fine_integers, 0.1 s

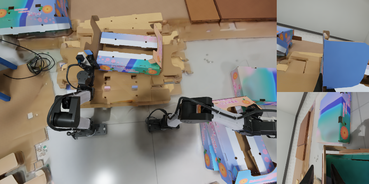R 14 -675 239, 63 -67 -41, -57 -4 -82, 27. L 406 178 245, 98 -11 15, -14 -96 25, 3. Camera -151 -29 1017, 36 -6 -93, -8 -100 3
1419,-67465,23912,-14335,20591,-16130,2718,40558,17783,24486,18833,1336,21585,305

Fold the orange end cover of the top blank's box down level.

1429,-67356,23726,-14231,20721,-16056,2764,40557,17786,24497,18830,1336,21588,0
